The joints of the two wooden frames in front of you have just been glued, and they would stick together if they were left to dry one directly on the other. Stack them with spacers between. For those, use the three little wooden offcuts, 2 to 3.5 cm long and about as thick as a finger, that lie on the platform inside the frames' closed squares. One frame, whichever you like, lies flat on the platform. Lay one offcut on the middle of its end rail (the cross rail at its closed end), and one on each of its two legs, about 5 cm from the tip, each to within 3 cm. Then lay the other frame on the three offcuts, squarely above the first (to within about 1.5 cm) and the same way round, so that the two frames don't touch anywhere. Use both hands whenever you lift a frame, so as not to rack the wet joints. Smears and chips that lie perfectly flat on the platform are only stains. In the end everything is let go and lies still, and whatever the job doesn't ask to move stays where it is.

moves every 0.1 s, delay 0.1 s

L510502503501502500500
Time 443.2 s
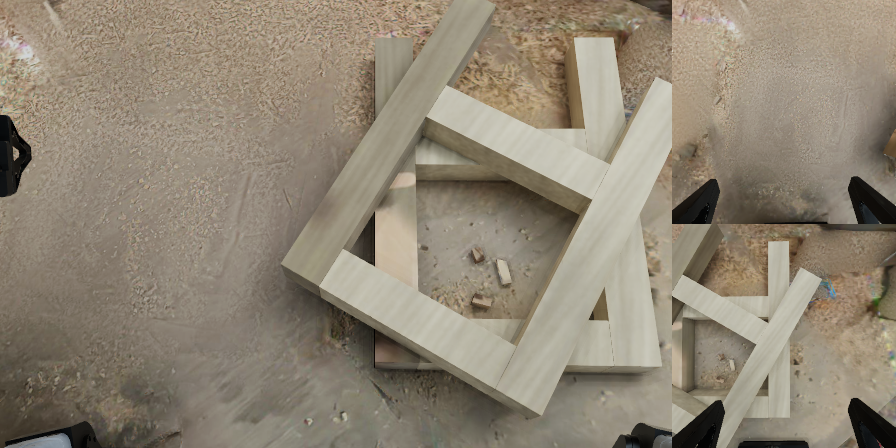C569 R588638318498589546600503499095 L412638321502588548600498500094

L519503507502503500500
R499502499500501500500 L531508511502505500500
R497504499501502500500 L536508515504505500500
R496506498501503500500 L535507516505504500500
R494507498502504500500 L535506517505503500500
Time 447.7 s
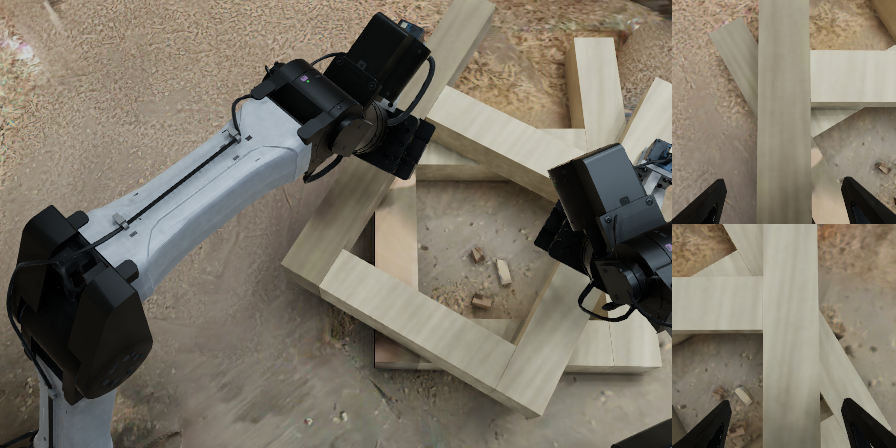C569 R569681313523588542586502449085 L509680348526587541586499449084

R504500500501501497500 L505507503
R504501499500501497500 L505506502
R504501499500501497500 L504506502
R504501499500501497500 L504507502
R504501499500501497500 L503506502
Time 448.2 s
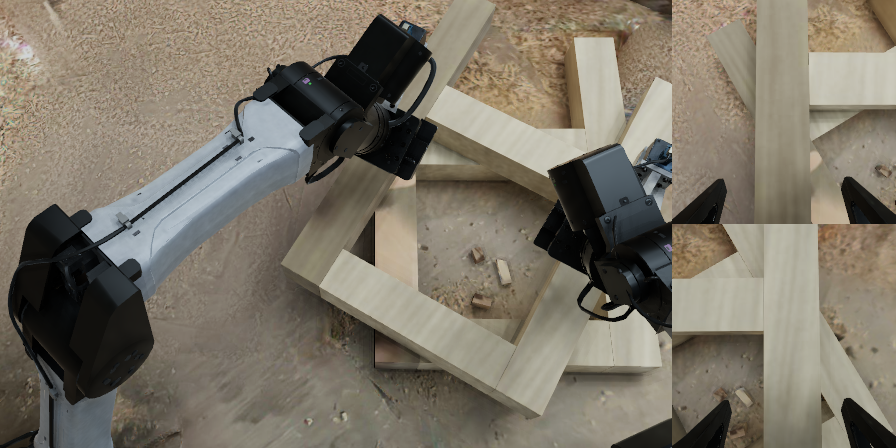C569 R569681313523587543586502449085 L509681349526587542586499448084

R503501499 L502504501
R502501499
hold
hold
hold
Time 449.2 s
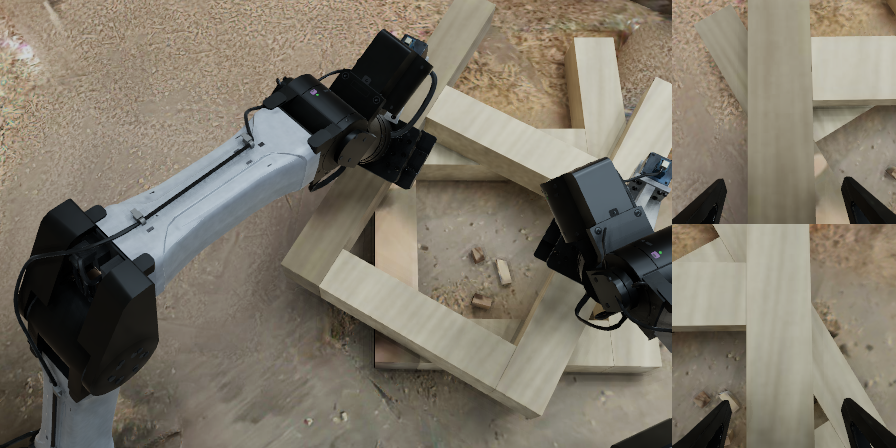C569 R571686311527588540585498448085 L509687348525588541585500447084

R496511508503500502500 L502512505
R497507507503500502500 L502508504
R497505507503500502500 L501508504
R497505506503500502500 L500508503
R498506505 L500509503
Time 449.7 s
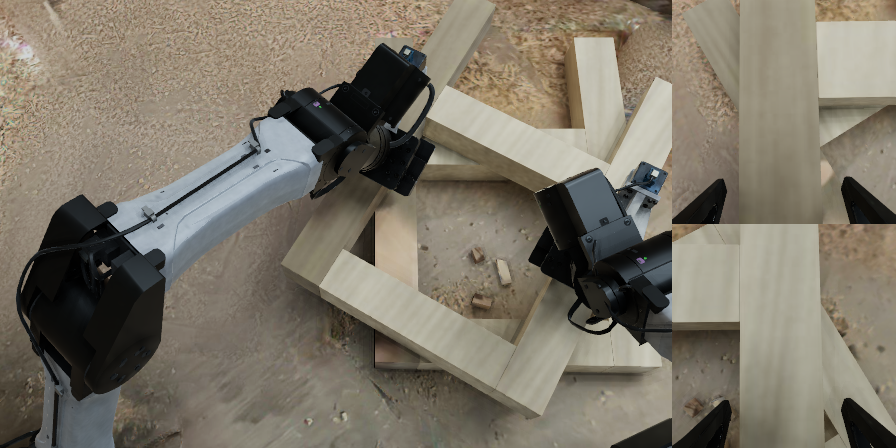C569 R571691311527587541585498448085 L510691349526587542585500447084

R498507505 L499510502
R498506504 L500509502
R498503505 L500506502
R498501505 L500503502
R498499504 L499501502
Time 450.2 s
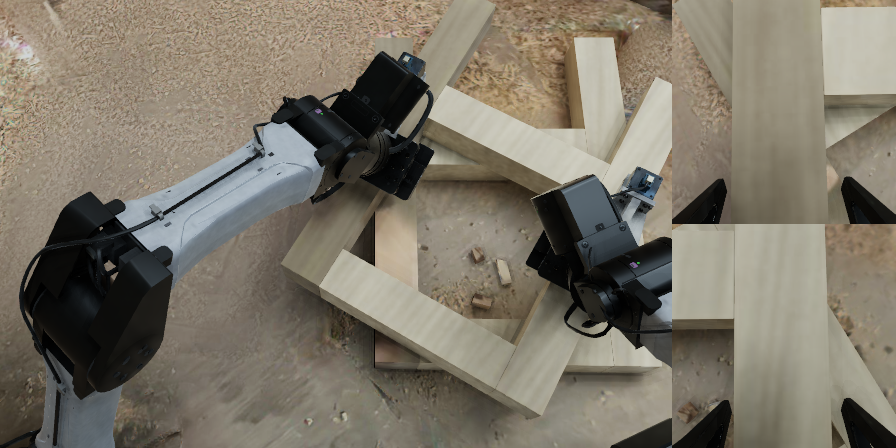C569 R571694311526587541585499448085 L510694349526587542585500447084

R499499503 L499501501
R499499503 L499502501
R499499503 L499501501
R499499502
R499499502
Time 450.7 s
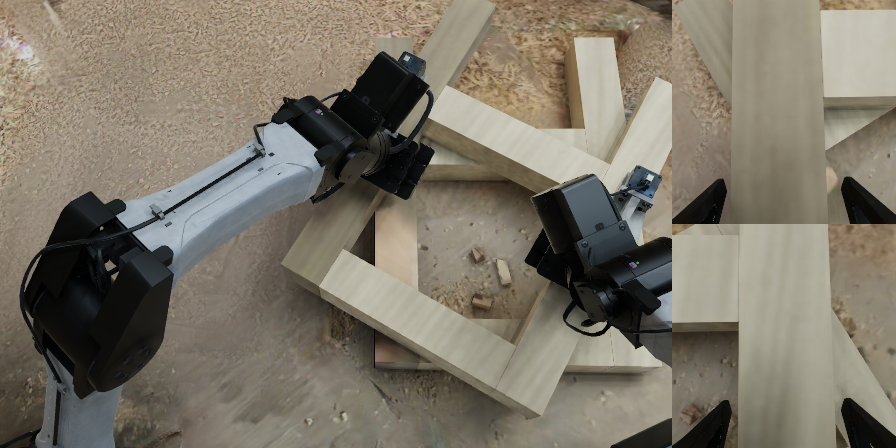C569 R570694312526587542585500448085 L510694349526587542585500447084

hold
hold
hold
R499500500499500500460 L500500500500500500460
R499500500500500500460 L500500500500500500460
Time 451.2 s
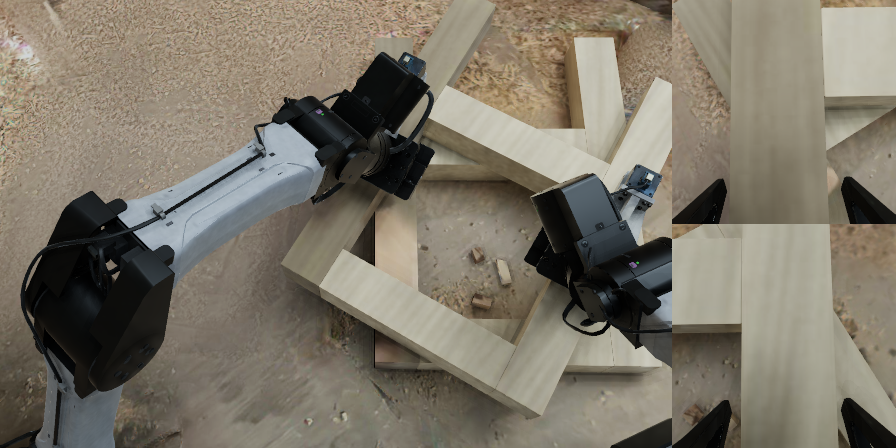C569 R570694312526587543585500448075 L510695349526587542585500447075

R499500500500500500460 L500500500500500500460
R499500500500500501460 L501500499499500499460
R499500501500500501460 L502499499499500499460
R499500500500500500460 L501499499499500499460
R499493500 L501493499
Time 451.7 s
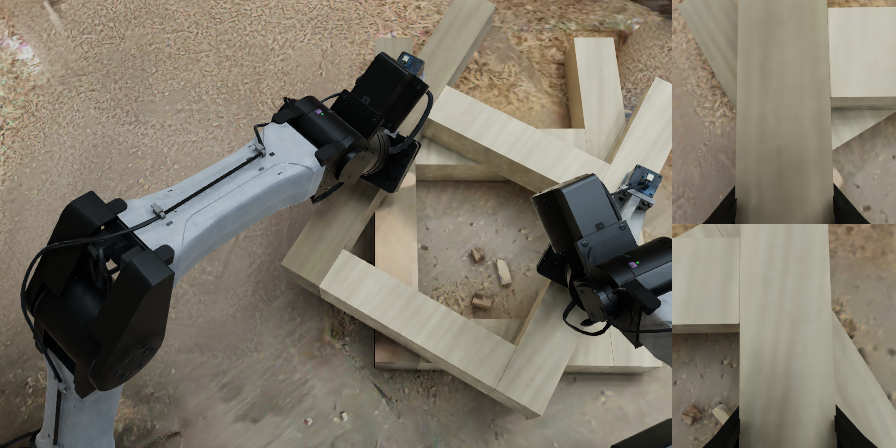C569 R570694312526587542585500448055 L509695350525587543585501448053

R499487500 L501487499
R500477500 L501477499
R500468501 L501468499
R500462502 L501462499
R501460505503499499490 L502458501
R502465508505499499490 L502461505505500498490
R502470511508499499490 L503464508507500497490
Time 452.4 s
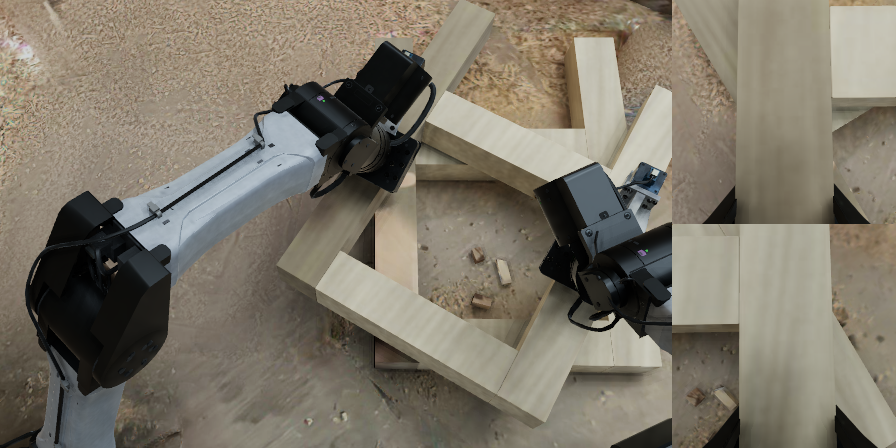C569 R569690309524590535585498448056 L509693347523590536585499448053

R502473513509499498490 L503466511508500497490
R502474514510499498490 L503466511509500497490
R502474514510499498490 L504466511509500497490
R502474514510499498490 L504466511509500497490
R502475514510499498490 L504467512509500497490
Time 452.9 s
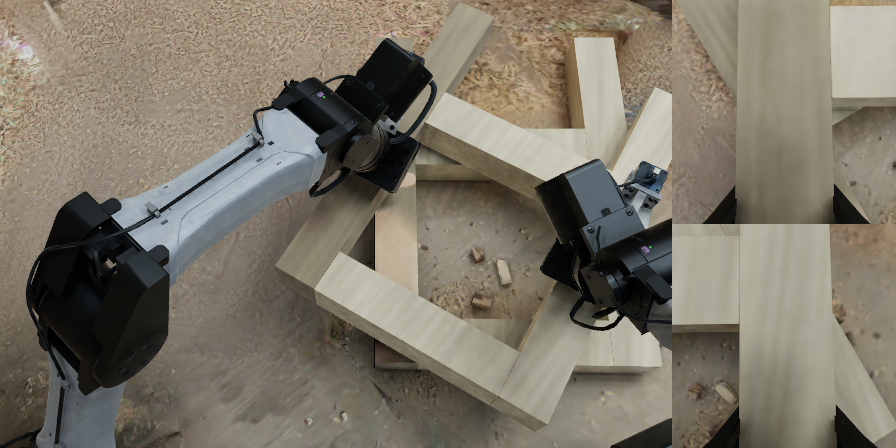C569 R569689309524591534585497448055 L508692346523591534586498448053

R502478514510500498490 L504470512510500497490
R502482513509500499490 L504475512509500497490
R501488512507500499490 L501480510508500498490
R499491510506500500490 L500483508507500499490
R498494509505500501490 L500487506506500499490
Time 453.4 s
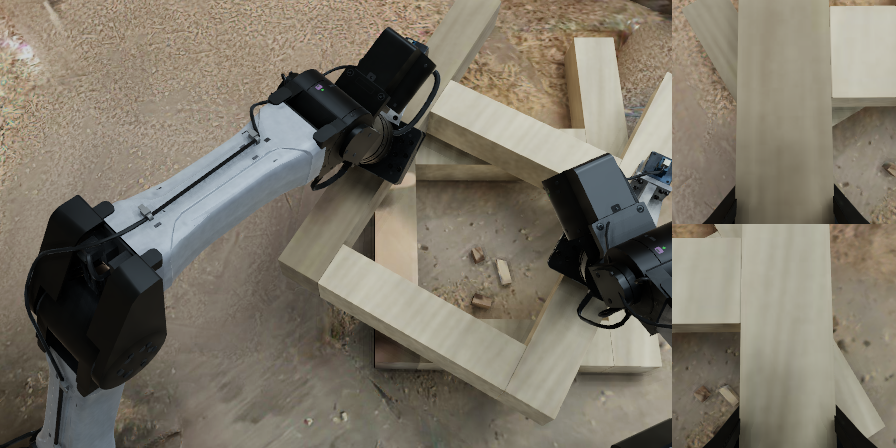C569 R571684310526589538586497448055 L510687348525589537586498448053

R498497507504500501490 L500490505504501499490
R498499505 L500494504503501499490
R498501503 L501498502
R498502501 L503499500
R498502500 L502500499
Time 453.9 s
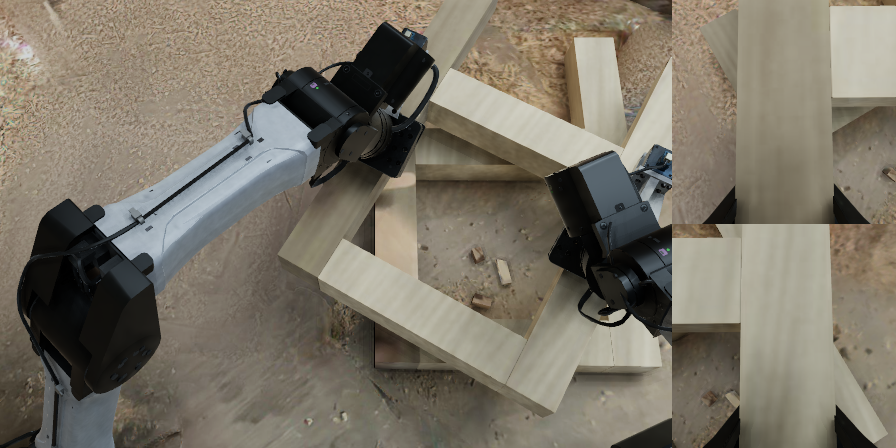C569 R571683312526587542586499449055 L510684349525588541586500449053

R498503500
R498503500 L501501499
R498503499 L501502498
R499503499 L501502498
R499503499 L500503498
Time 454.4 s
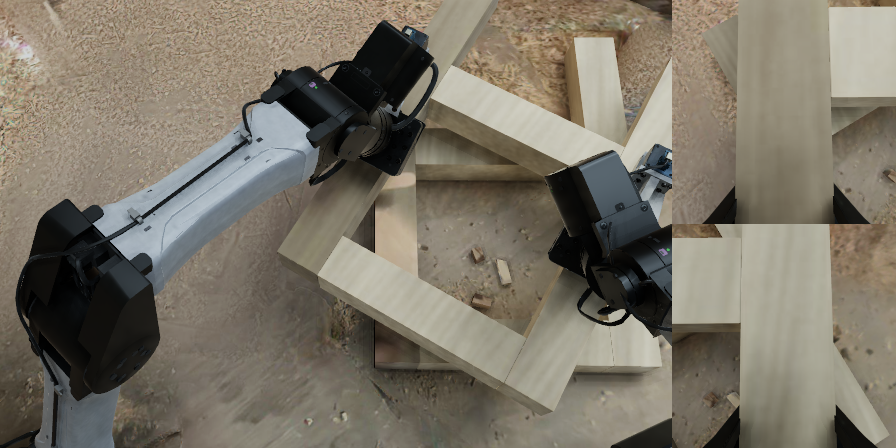C569 R571682312526587543586500448055 L510684350525587542585500448053

R499503499 L500503498
R499503499 L501503498
R499502499 L501502497
R499502499 L501502498
R492503501499499501490 L491503496498499500490
R485503502499498501490 L482503495498497500490
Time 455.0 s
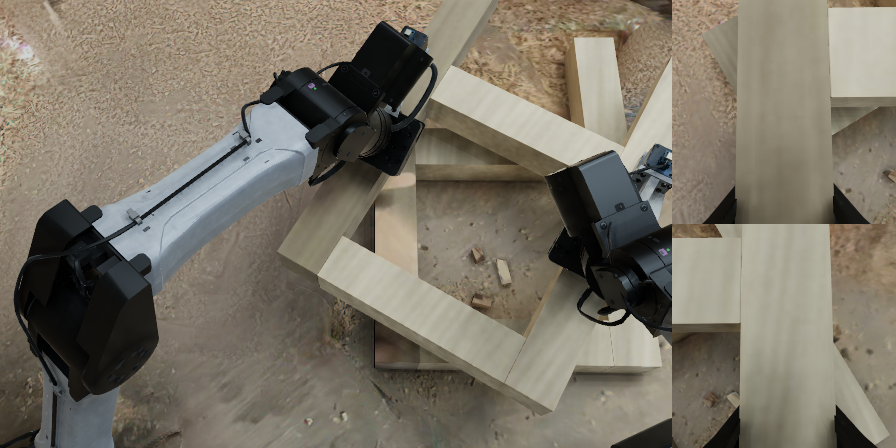C569 R570682312526587543586500448055 L509684350526587542585500448053

R473502504499496501490 L470503492499495500490
R466500508500494501490 L462500491499494500490
R473496508501495500490 L470497494500495499490
R473494510501495499490 L470495495501495499490
R473494509501495499490 L469496495501495498490
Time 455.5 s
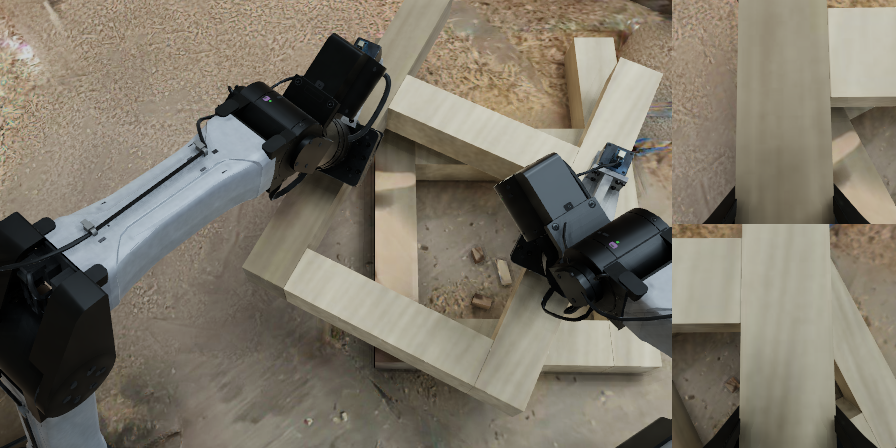C569 R559685314521588543589501454055 L496685347521588543589501454053

R469495509501495498490 L464499494500494498490
R466496509501494498490 L463499493500494498490
R467496510501494498490 L463499493500494498490
R467495511501494498490 L464499494501494498490
R468495511501494497490 L464499494501494497490
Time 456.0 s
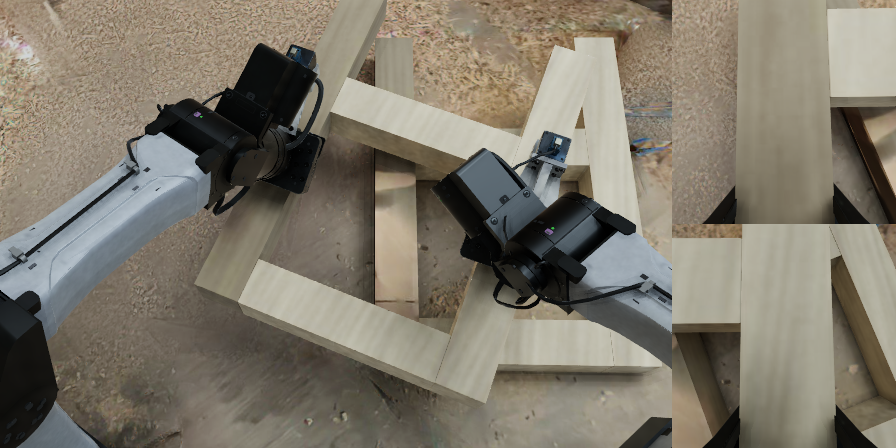C569 R545685317516588545593502463055 L479685344516588544593502462053

R467495510501495497490 L464499494501494497490
R468496510501495497490 L465499495501494497490
R469496510501495497490 L466500496501495497490
R470496510501495497490 L467500496501495497490
R470496510501495497490 L468501496501495497490
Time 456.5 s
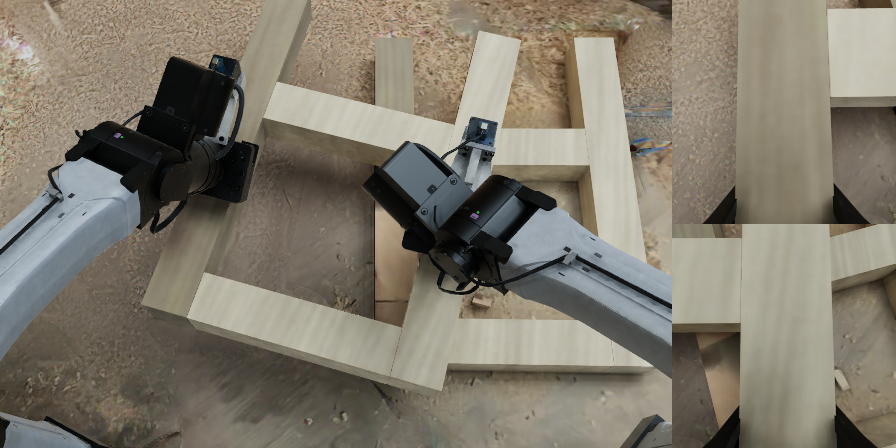C569 R528685322511588546596502474055 L460685341511588546596502473053

R469496510501495497490 L467500496501494497490
R469496511501495497490 L467500496501494497490
R470496510501495497490 L468501496501495497490
R469497510501495497490 L468502496501495497490
R469498510500495496490 L468502496500495497490
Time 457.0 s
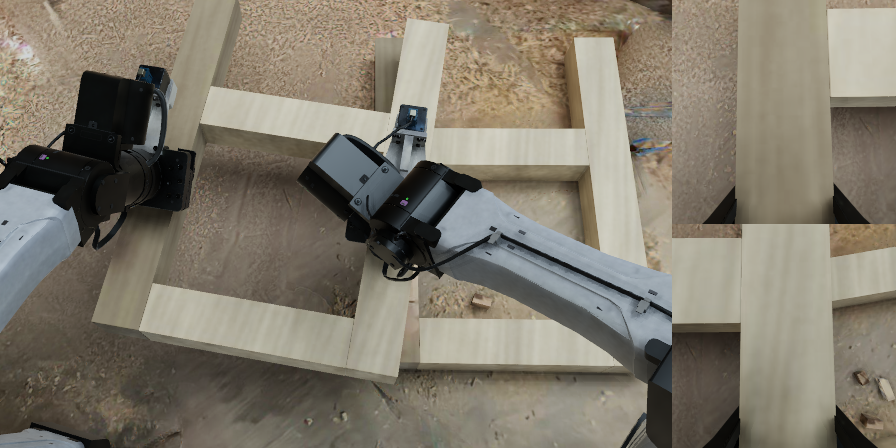C569 R512685326506587548599503484055 L442685338506587548598503483053

R470497510500495496490 L469502496500495496490
R470499510500495496490 L469504496500495496490
R470502508500495496490 L469507494500495496490
R472503507499496496490 L472508494499495496490
R476514507499496496490 L477519496499496496490
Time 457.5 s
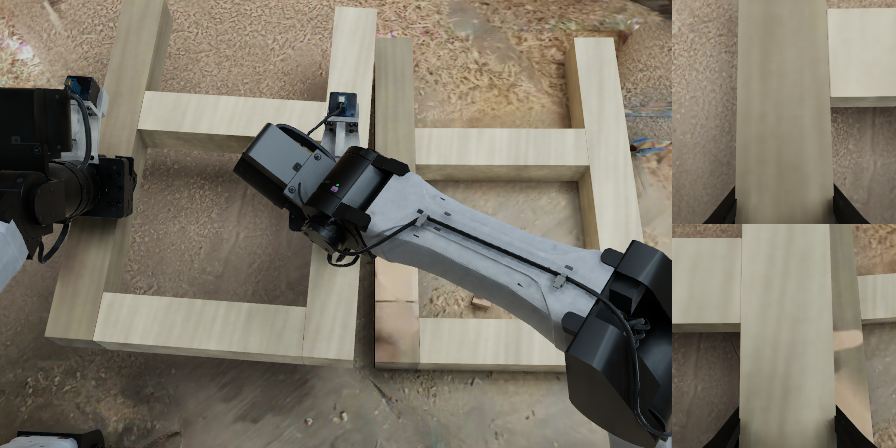C569 R495686331501587549600503494055 L424685336501587549600503493053

R481524507499497496490 L482528498499497496490
R487527505500499496490 L488532500500498496490
R494530504500500497490 L495533503500499496490
R502528506501502497490 L502530508501501496490
R507526507502503497490 L507528512502502496490
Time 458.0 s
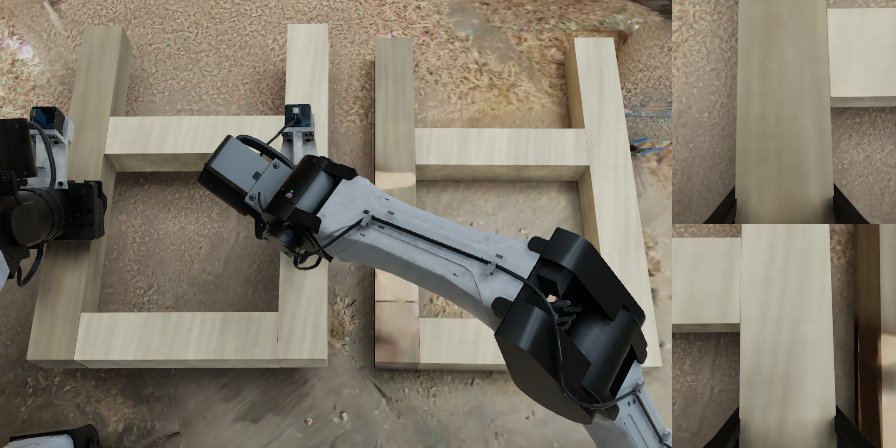C569 R485695332498588547600502501055 L414695332498588548600503500053

R509520506502503497490 L509522512502503497490
R509518505502503497490 L509520512501502497490
R509516505502503497490 L509518512501502497490
R510516505502503497490 L509518511501502497490
R510513505501503496490 L510517510501502496490
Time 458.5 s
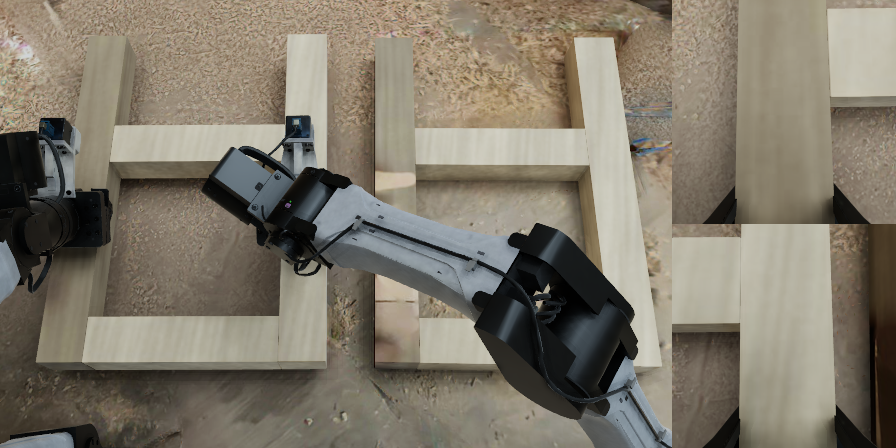C569 R484701332497588548600503500055 L413701333497587548600503500053

R510512504501503496490 L510516509501502496490
R511511504501503496490 L510516509501502496490
R511510503501503496490 L510514509500502496490
R511512503501503496490 L511515508500502496490
R511512503501503496490 L510516508500502496490
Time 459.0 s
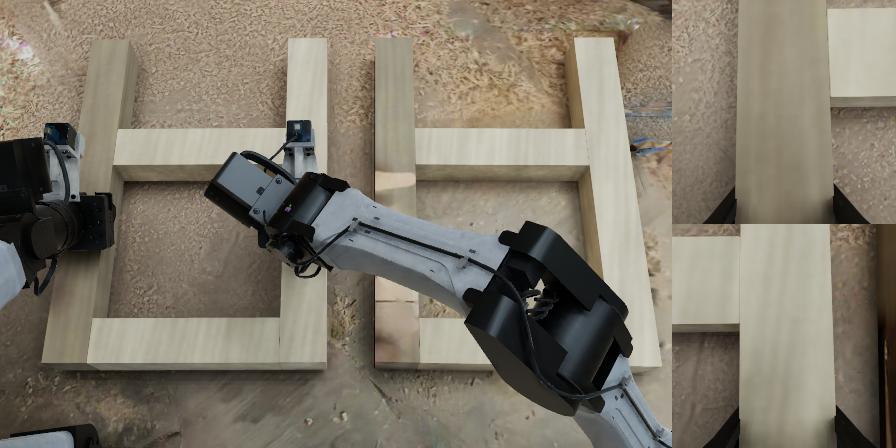C569 R484704332498588548600503500055 L413704333498587549600503500053

R511511503501502496490 L511515507500502496490
R511509503501502496490 L511513507500502496490
R511508502501502496490 L511511506499502496490
R511507502500502496490 L511511506499502496490
R511507501500502496490 L511511506499502495490
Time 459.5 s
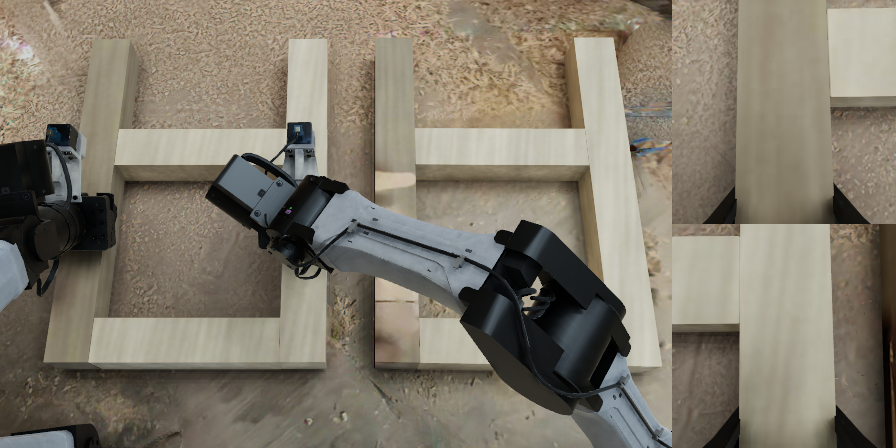C569 R484706333497587549600503500055 L413705334497587550600503500053

R511506501500502496490 L510510504499501496490
R508505499499501497490 L507507502498501497490
R506505498 L505505500
R504505497 L504504499
R503505497 L503503498
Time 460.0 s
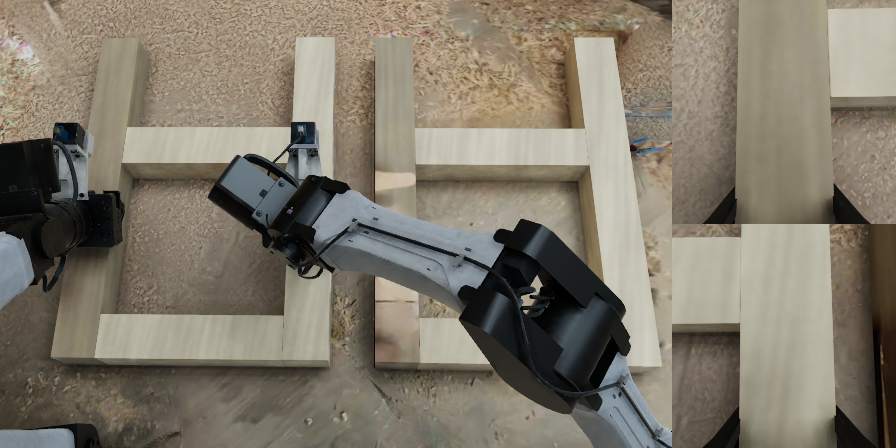C569 R486706334500587550600500499055 L415707335500586550600501498053

R503505497 L502502498
R503504497 L502502498
R502504497 L502502498
R502504497 L502502498
R502504497 L502502498
R502504497 L502502498
R502504497 L502502498
R502504497 L502502498
R502504497 L502502498
R502504497 L502502498
R502504497499500499524 L502502498498500499526
R502504497499500499524 L502502498498500499526
R502504497499500499521 L502502498498500499523
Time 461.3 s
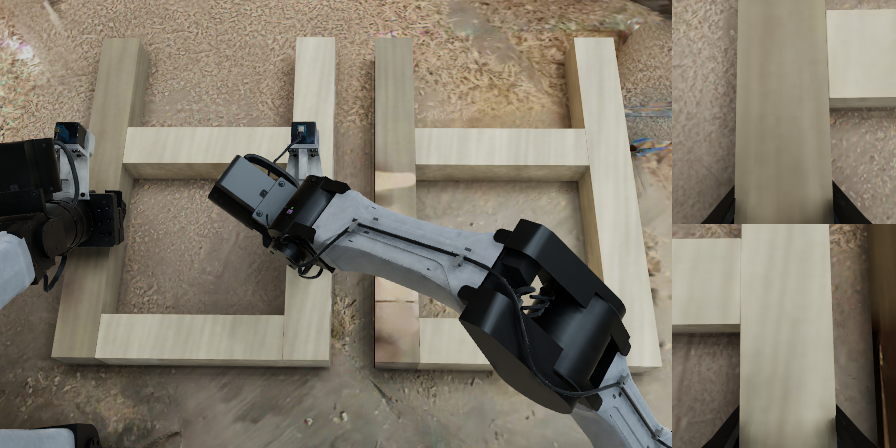C569 R486706334500586551600501498067 L416706337501585552600501496066

R504504495497499498500 L495511486494497498500
R505504495497499497500 L494517479491496498500
R504504495497499497500 L495517479491496498500
R504494495497499497500 L497512481492497498500
R503483496497499498500 L499505485493498498500
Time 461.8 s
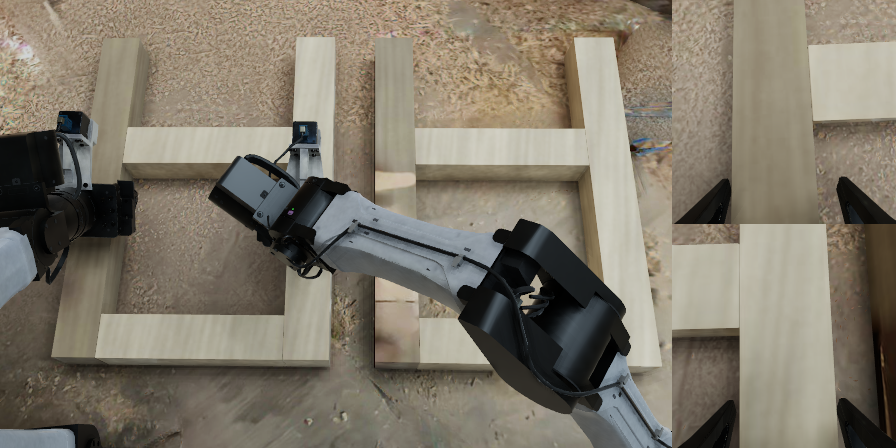C569 R486706334501586551600501497078 L417705338501585553600501496078

R501467497 L499496492496498499500
R498453499 L500489496
R498449498 L499484501
R510451492495500502500 L498477504
R522457486490502501500 L498474504
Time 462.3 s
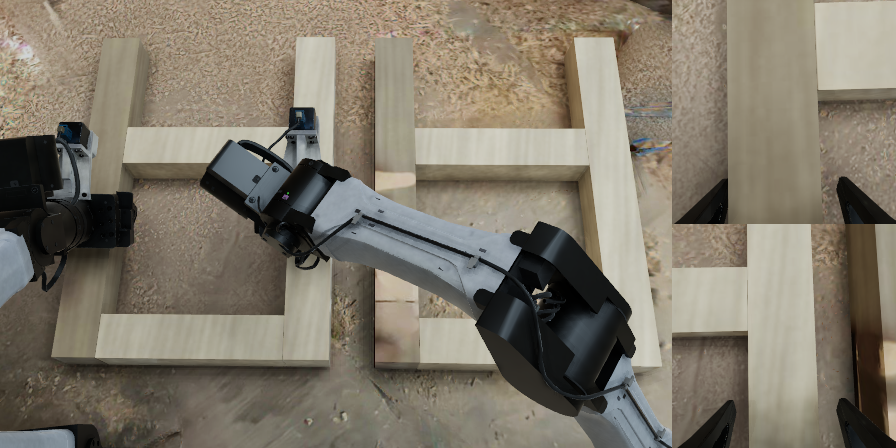C569 R487697334502587550600499497078 L416706334501588548600500496078

R527466483488503501500 L498475503
R533477481485505501490 L498477502
R537486477483505502490 L498480501
R535493476483505502494 L498483500
R537497473481505502494 L498483501
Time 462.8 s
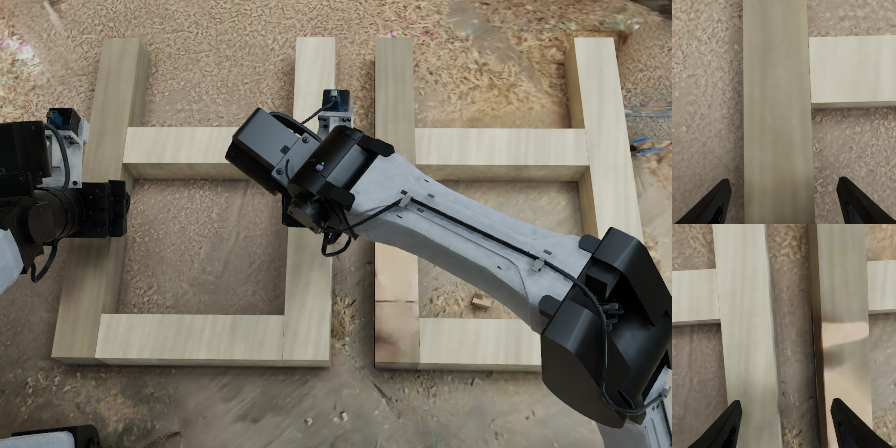C569 R497687329504592538600499492069 L416699335501587548600500497078

R537498472480506503494 L499483502
R533498474481505504500 L499483502
R535497473481505504493 L499486503
R535496472481505505493 L499488502
R531496472482504505500 L499490503
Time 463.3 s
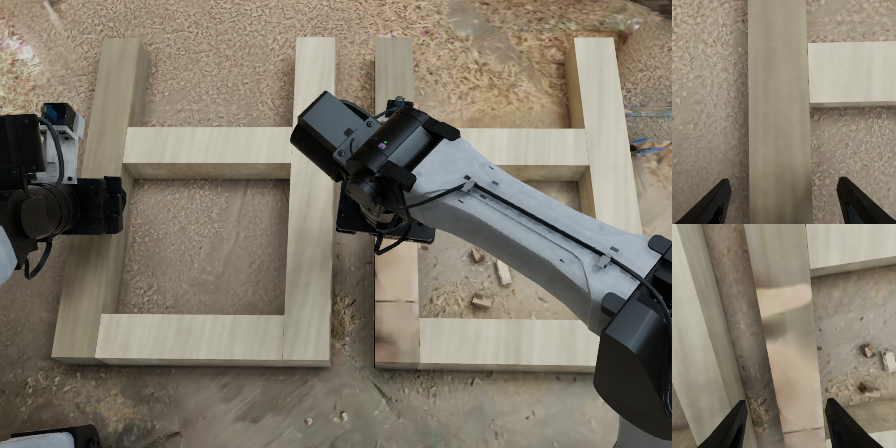C569 R512688322504598519599499483059 L416697335501588548600500497078

R532496472481504505494 L499490503
R533495471481504506494 L499490504503499500500
R531497472482503505500 L499489504503499500500
R533498471481503506493 L499490504
R532499470481502507494 L499494503
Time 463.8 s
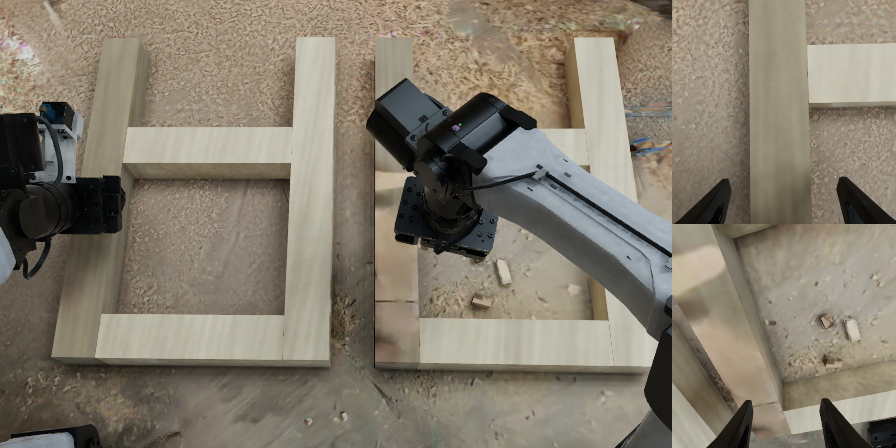C569 R526688314501600499597499474051 L416695335501587549600500497078

R530500471482502506500 L499498501
R524507475484501506500
R515512479487500506500
R510516481489499506500
R506514487492499506500
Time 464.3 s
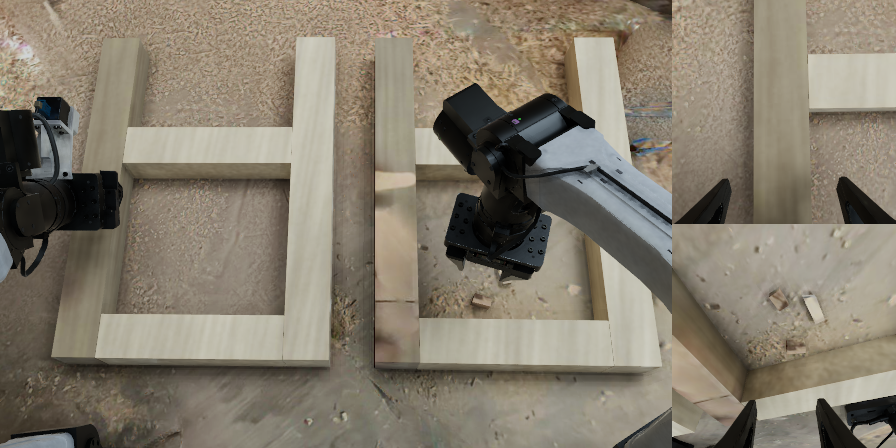C569 R539692306497598481595497468046 L416694336501587550600500498078

R502510492495499506500
R499508496497499506500
R497508497498499505500
R496507497498499504500
R495507497498499504500
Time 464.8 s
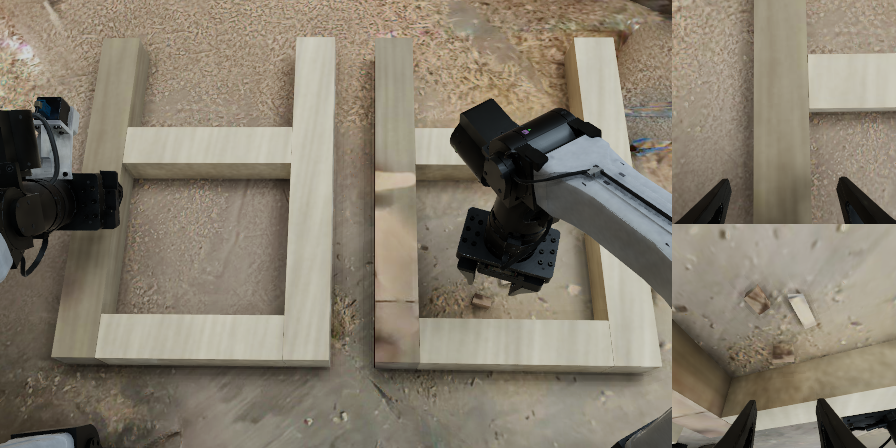C569 R541697304495597477595498468046 L416694336501587550600500498078

R496508497498499504500
R497509496497499503500
R497507496497499503500
R496505497497500503500
R497504496497500503500
